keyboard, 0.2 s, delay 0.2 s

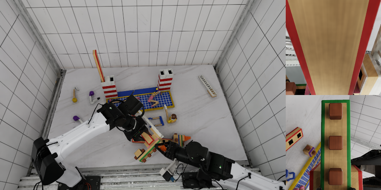R 72 749 219, -84 37 40, -43 -90 -5, 31. L 13 737 266, 57 81 -13, 70 -40 60, 31. Camera 933, 0 83 55, 100 0 0

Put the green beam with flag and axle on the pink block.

R> r1 z22 L> x31
